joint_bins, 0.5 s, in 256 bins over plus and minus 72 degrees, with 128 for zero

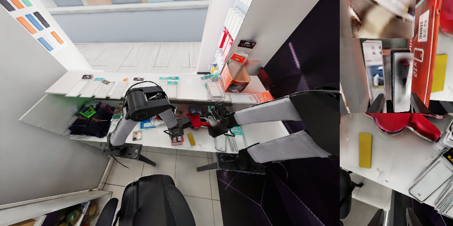R joints 25 88 22 -16 0 -2, 173 -221 191, 11 6 -99, 46 -89 0, 30. L joints -63 131 55 -3 -5 -76, 178 9 101, 16 -11 -98, 23 -96 14, 34. Camera -82 5 803, 53 10 -84, 11 -99 -5

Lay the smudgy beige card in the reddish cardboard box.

128 128 128 128 128 128 81 150 103 93 142 133 155 255
